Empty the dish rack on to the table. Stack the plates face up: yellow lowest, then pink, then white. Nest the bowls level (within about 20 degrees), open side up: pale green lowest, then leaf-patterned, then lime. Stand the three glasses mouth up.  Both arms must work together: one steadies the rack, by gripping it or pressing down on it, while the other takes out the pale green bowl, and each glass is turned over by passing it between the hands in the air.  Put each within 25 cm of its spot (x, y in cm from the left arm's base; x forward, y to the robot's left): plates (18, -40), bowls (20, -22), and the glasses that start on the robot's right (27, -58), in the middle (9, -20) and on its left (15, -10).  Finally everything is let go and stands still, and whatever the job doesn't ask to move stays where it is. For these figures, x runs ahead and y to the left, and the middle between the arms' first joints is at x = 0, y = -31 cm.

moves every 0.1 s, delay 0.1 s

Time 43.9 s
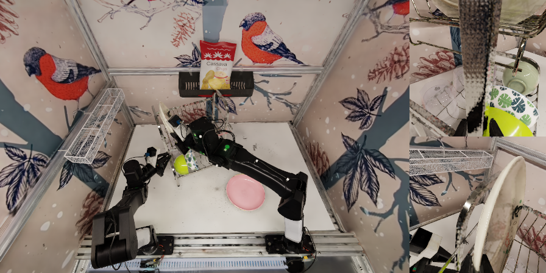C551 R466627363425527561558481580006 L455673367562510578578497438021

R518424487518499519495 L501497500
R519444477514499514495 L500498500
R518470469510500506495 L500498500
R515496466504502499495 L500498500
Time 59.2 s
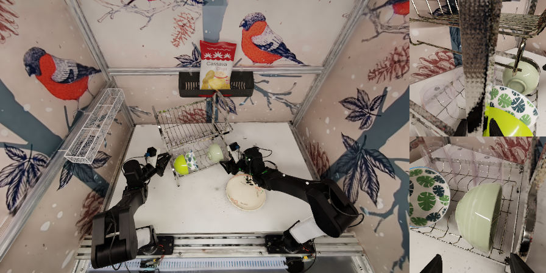C551 R524689370437547562574512566063 L455673367563510577578497437021

R484506514500499504500 L500497500
R482499513501499505500 L500497500
R482496512503499504500 L500498501
R482495510503499504500 L500498500
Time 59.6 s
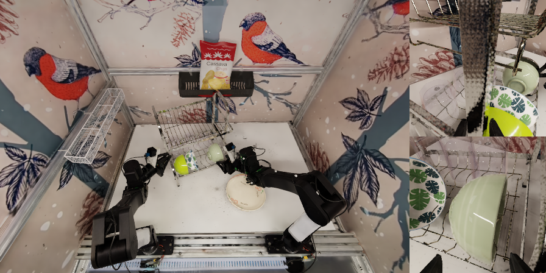C551 R520694373437549560574514566063 L455673367563510577578497437021

R483496510503499503500 L500497500
R489495508502500502489 L500498501
R495494507502501502489 L500498500
R499493506503501502479 L500498501
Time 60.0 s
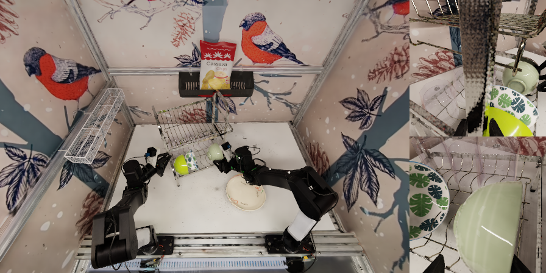C551 R516695375435548559573515567056 L455673367563510577578497437021

R501494507502501501485 L499497501
R502495507502500501484 L499497501
R501495506502499502490 L500498501
R498495503501495503486 L500498501
